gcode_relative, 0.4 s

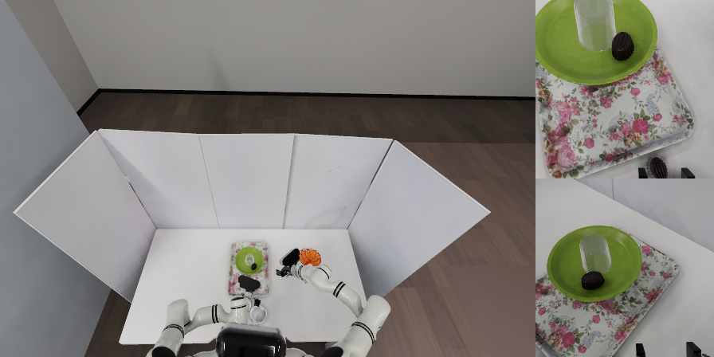R 437 -136 138, 42 40 -82, 68 -74 -1, 46. L 307 8 77, 36 -12 -93, -30 -95 0, 38. Camera -51 -27 1339, 67 -2 -74, 0 -100 3

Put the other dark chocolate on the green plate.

T1 G91 G1 X0.0 Y0.0 Z0.0 A0.0 B0.0 C0.0 S46.5
T2 G91 G1 X-7.5 Y-2.2 Z-8.3 A0.2 B0.1 C7.2 S38.8
